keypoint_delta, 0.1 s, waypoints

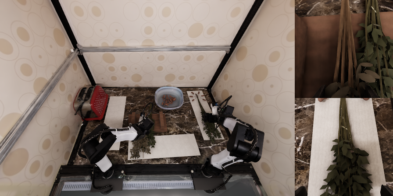R 489 820 497, -2 75 66, 100 1 2, 94. L -31 846 417, 4 78 62, 100 0 -6, 49. Camera 896, 0 77 64, 100 0 0

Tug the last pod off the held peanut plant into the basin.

R500499500495501500504502499 L496502500465499503537499500
